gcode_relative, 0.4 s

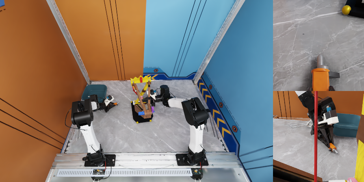R 390 6 140, -4 99 -14, 100 5 5, 1. L 435 269 17, 45 -74 -50, -86 -51 -4, 18. Camera -129 51 876, 64 1 -76, 0 -100 -1

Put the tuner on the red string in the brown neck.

T1 G91 G1 X0.0 Y0.0 Z0.0 A0.0 B0.0 C0.0 S0.0
T2 G91 G1 X-1.9 Y-1.0 Z20.4 A0.0 B0.3 C-0.4 S0.0
